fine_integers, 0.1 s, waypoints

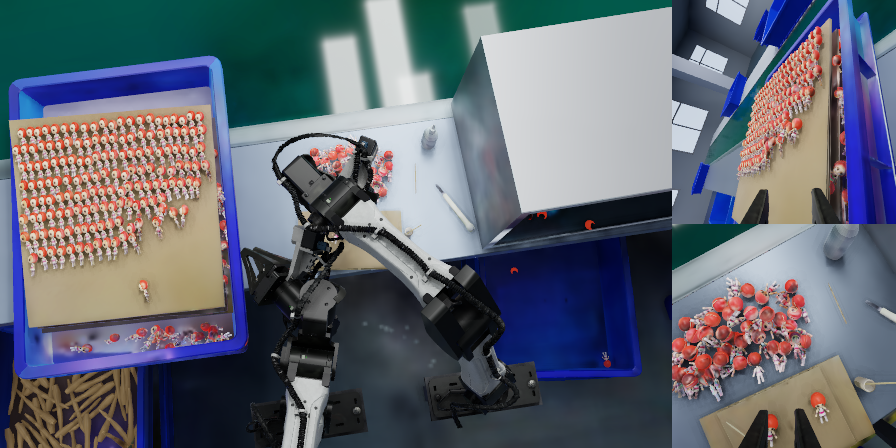R 383 20 139, 40 -31 -86, -54 -84 6, 16. L 283 214 198, 81 54 -23, 11 -52 -85, 26. Camera 29 110 1413, 23 -3 -97, -15 -99 0
38279,2000,13851,27484,-7799,7139,1649,28334,21384,19753,-18781,4481,-10361,2618

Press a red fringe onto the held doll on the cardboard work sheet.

39268,1851,15851,27524,-7166,9502,1572,27642,23510,17753,-21543,4133,-9774,2624
